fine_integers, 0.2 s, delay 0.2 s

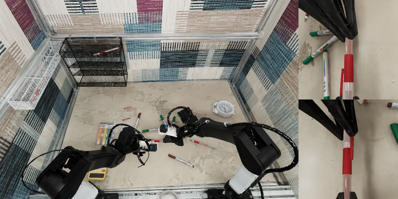R 264 -31 65, -1 72 -70, 100 -1 -3, 7. L 261 57 64, 44 -70 -57, -79 0 -61, 12. Camera -113 56 880, 63 -1 -78, -3 -100 -1
26396,-3119,6528,-17691,-17198,-7118,748,26062,5739,6449,16298,-21687,14203,1226

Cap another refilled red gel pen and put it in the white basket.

26412,-3483,7592,-17139,-17229,-7565,0,25913,5861,7923,15586,-21634,14735,0
